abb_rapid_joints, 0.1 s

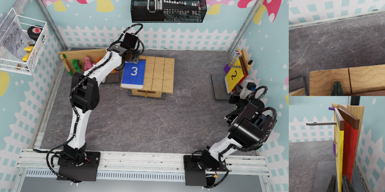R joints -41 95 24 64 -36 -3, 359 -485 152, 99 -9 -11, -9 -100 0, 11. L joints -26 131 118 -39 -10 -12, 550 74 145, 63 -11 -77, -17 -99 0, 0. Camera -139 -19 922, 48 2 -87, 4 -100 0
T_ROB_R: MoveAbsJ [-41.2,95.1,24.2,64.2,-35.8,-3.5], vmax, fine, tool0;
T_ROB_R: g_MoveTo 11.3;
T_ROB_L: MoveAbsJ [-25.7,130.6,118.2,-38.6,-10.0,-12.1], vmax, fine, tool0;
T_ROB_L: g_MoveTo 0.0;

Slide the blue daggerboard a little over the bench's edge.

T_ROB_R: g_MoveTo 10.6;
T_ROB_L: MoveAbsJ [-27.2,127.6,113.6,-45.2,-8.9,-13.4], vmax, fine, tool0;
